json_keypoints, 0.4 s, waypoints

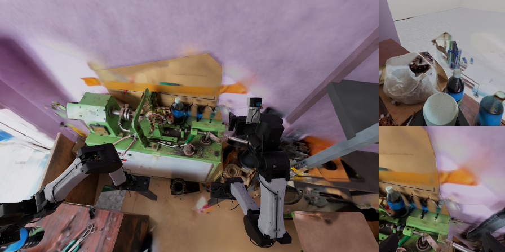R 230 -241 515, 92 16 -36, 18 -98 0, 93. L -279 630 351, -60 76 -25, 78 62 0, 27. Camera -149 -46 1033, 51 2 -86, 8 -100 2
{"right": {"points": [119.9, -260.6, 558.4, 220.0, -185.2, 514.9, 240.0, -296.5, 514.9]}, "left": {"points": [-207.0, 539.1, 380.6, -261.1, 644.6, 350.8, -297.7, 615.4, 350.6]}}

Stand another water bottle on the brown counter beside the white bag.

{"right": {"points": [119.9, -261.8, 558.0, 219.2, -185.2, 514.8, 240.4, -296.6, 514.6]}, "left": {"points": [-235.9, 574.3, 357.3, -300.1, 672.1, 328.9, -315.8, 659.7, 328.8]}}
